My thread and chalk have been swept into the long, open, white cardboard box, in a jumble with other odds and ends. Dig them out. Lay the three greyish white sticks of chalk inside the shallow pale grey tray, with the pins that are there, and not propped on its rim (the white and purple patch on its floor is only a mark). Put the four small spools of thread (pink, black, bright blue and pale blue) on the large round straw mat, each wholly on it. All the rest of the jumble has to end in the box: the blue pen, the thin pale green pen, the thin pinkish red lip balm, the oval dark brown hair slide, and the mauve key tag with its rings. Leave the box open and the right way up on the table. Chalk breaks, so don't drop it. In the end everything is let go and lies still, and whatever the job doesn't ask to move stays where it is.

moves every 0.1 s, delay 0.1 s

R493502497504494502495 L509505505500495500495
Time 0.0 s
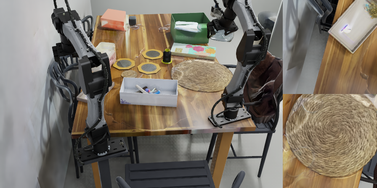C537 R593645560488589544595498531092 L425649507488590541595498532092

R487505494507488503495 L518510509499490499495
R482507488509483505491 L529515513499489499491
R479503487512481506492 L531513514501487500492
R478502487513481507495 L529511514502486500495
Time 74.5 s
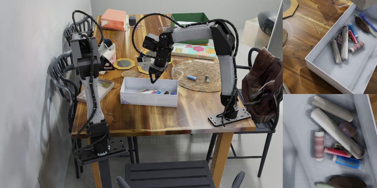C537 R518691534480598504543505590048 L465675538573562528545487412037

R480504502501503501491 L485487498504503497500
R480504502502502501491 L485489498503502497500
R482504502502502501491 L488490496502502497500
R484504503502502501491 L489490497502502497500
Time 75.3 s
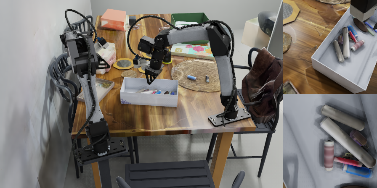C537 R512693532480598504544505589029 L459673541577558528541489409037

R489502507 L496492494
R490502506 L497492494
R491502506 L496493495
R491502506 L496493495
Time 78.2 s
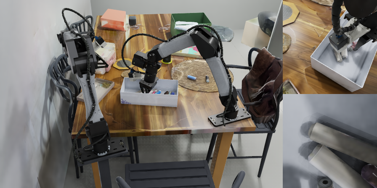C537 R507714534484599504546504589029 L458671539578556527540488409037

R506515492498499497500
R507513493498499497500
R506512494498499497500
R506509494499499497500
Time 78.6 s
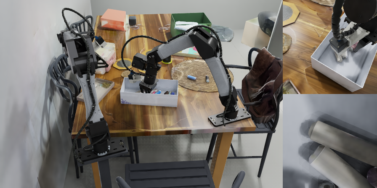C537 R507716533485599503546504589029 L458671539578556527540488409037

R506507494
R506507494499499498495
R506507495499499498495
R505505495499499498491
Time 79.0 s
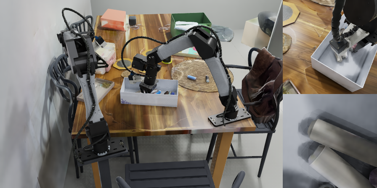C537 R507717533485599503546504589024 L458671539578556527540488409037

R503503497499499499491
R503503496499499499491
R502502495498499499492
R502502495498500499492
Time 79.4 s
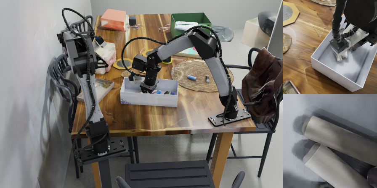C537 R508717533486599504546502589016 L458671539578556527540488409037

R502502495498499499495
R502502495498499499495
R502502495498499499506
R502502495
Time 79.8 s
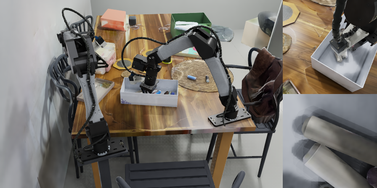C537 R508717533486599504546502589016 L458671539578556527540488409037

R502502495
R502502496
R502502495
R502502495
R502502496
R502502496
R502502496
R502502495
R505497495497500498500
R509492494497499497500
R510477494497499497500
R510462495497499496500
R509461497497499497500
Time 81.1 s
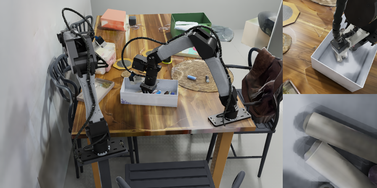C537 R510716531490600501545504589016 L458671539578556527540488409037

R503449504
R501442508503500504500
R500433511504500506500
R500443511504500506500
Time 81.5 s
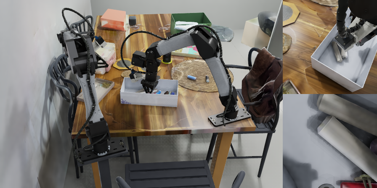C537 R511706530493600498545505589016 L458671539578556527540488409037

R507445517504499506500 L499501501500499501500
R515449521504499505500 L497503503500498502500
R517453523505499505500 L496503504
R522458530506500506500 L504508503498498505500
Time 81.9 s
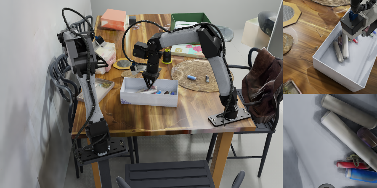C537 R513697533491600499544505590016 L458671540577557529541490410037

R526465534506499506500 L512513502497498508500
R530472539505499504500 L518517501496498511500
R535479540505499503500 L525522500494499513500
R535484538505498502500 L527525502494499515500
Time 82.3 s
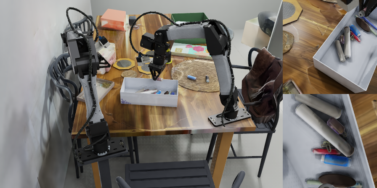C537 R522692542490599500545504589016 L463673540573562529543492410037

R535484536505498503500 L527529502493498516500
R524482529505498504500 L518525502495497513500
R525482530506498504500 L518524503496496514500
R527482531506498504500 L520525504496497516500
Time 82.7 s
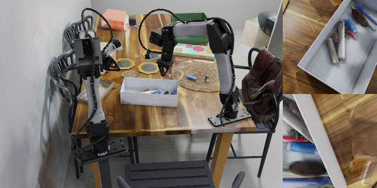C537 R533693551491600500545504589016 L473679539564573524543492410037

R532483535506498503500 L525527503496497518500
R525482531506498503500 L520523503497498514500
R526483531506498503500 L518524502497497515500
R527483532506498503500 L517524503498496516500
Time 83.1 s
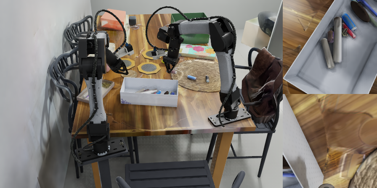C537 R541693560491600501544503590016 L482684539554581521542495409037

R531484536506498503500 L523527503498497518500
R526484532506499503500 L519522502498498515500
R525485533507498503500 L518521503499498515500
R525486535507498503500 L518523504499498515500
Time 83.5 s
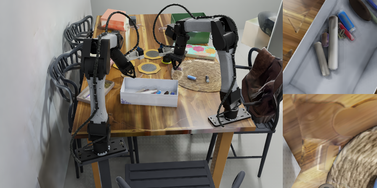C537 R549693567491600502545503589016 L490687537545587519540499408037

R528488539507498503500 L523525505499499517500
R523488535506499502500 L519523505498499514500
R524495534506499501500 L515522508499499512495
R525500534505498501500 L512519509500498511495
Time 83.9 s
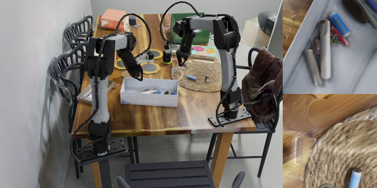C537 R557693575490599504545501589016 L498691536536592516537502407035

R529503538505498501500 L515518509500499511500
R524500534506499501500 L513516508500500510500
R524501535506499501500 L507514507500499508500
R522501533506499501500 L498513506499498506500
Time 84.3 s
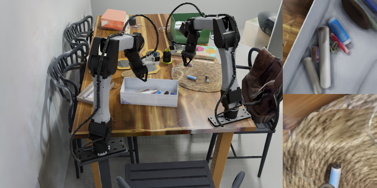C537 R566698582490599503545502589016 L503692537530594517536506407033

R523504534506499501500 L495513505499498505500
R524504533506500501500 L496512505499498504500
R518499527506500501500 L496513505499498504500
R513495524506500501500 L497511504499499503500
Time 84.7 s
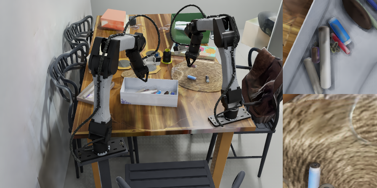C537 R572702587491600502545502589016 L502694537528595517537506407033

R511494523506500501500 L499507503
R512494522506500501500 L500502503
R513495521505501501500 L501499503
R512495520505501501500 L501499502
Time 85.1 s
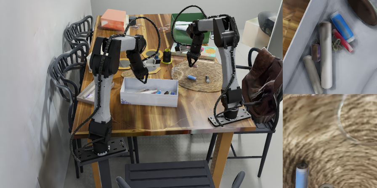C537 R574703589491600503545501589016 L501696538526595516537506407033

R511494520505501501500
R510494519505501501500
R511494519505501501500
R509493518505501501500
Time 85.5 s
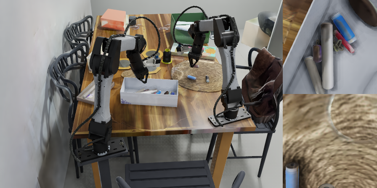C537 R576705591491600503545501589016 L502695538526595517537506407033

R508491516505501501500
R506490514505501501500
R505490514505501501500
R505489514505501501500
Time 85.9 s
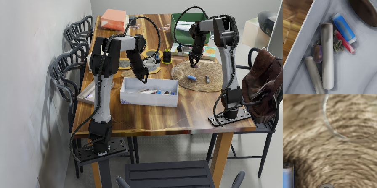C537 R576705592491599503545501589016 L502695538526595517537506407033

R505489513505501501500
R505491511504501501500
R503495506
R501497503
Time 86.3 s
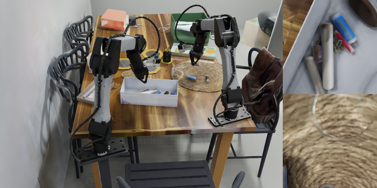C537 R578703595490599507546499589016 L502695538526595517537506407033

R499498501
hold
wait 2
R499508502 L501509503501499500500
R498517505502500500500 L502518507502499499500
